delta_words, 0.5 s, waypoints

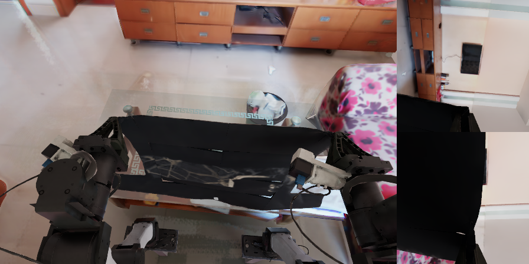R 281 379 241, 3 2 100, 7 -100 1, 8. L -176 382 280, 2 4 100, -8 -100 4, 8. Camera 975, 0 83 56, 100 0 0

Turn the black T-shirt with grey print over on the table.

R right 4 down 78 near 28 tipnear 6 cw 2 tipleft 1 close 8 L right 3 down 75 near 29 tipnear 6 cw 2 tipleft 1 close 8
